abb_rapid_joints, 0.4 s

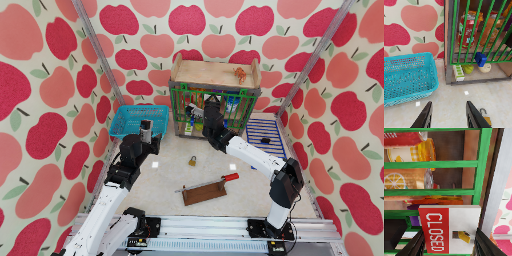R joints 48 106 93 12 51 -89, 467 -27 362, 99 -12 -2, 2 -2 100, 61. L joints -13 50 48 -17 2 -1, 319 229 291, 92 -24 -32, -25 -97 1, 41. Camera -94 55 867, 62 1 -78, 2 -100 0
T_ROB_R: MoveAbsJ [48.0,106.2,93.4,12.0,51.4,-88.5], vmax, fine, tool0;
T_ROB_R: g_MoveTo 60.9;
T_ROB_L: MoveAbsJ [-13.0,50.0,48.4,-16.8,1.5,-1.1], vmax, fine, tool0;
T_ROB_L: g_MoveTo 41.1;

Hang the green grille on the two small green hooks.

T_ROB_R: MoveAbsJ [47.7,106.9,93.3,13.4,51.2,-89.7], vmax, fine, tool0;
T_ROB_R: g_MoveTo 20.4;
T_ROB_L: MoveAbsJ [-13.0,49.9,47.6,-17.1,0.9,-0.6], vmax, fine, tool0;
T_ROB_L: g_MoveTo 41.6;
